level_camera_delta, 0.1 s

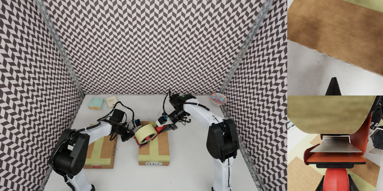R 73 686 399, -74 59 -32, -50 -16 85, 27. L -75 799 434, 56 80 20, 33 0 -95, 0. Camera 856, -1 72 70, 100 1 0

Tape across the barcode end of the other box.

R501495476480499497473 L507491505503500494501
